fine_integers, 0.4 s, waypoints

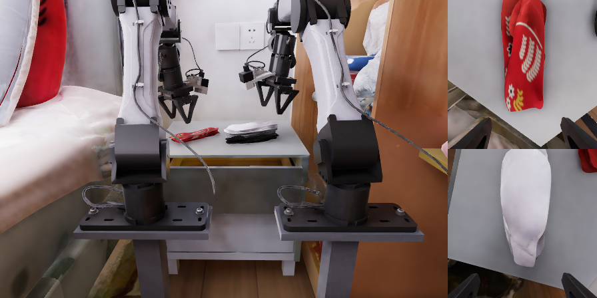R 441 -93 101, -1 16 -99, 92 39 6, 89. L 419 175 77, 11 -11 -99, -73 -69 0, 75. Camera -416 13 285, 94 4 -35, 4 -100 -2
44060,-9307,10142,-16769,-25395,-1967,8910,41937,17453,7733,28251,-12181,2187,7543

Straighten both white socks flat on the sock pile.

41973,-9701,11092,-16950,-25312,-917,9028,39521,17520,11217,28188,-12207,2032,7572
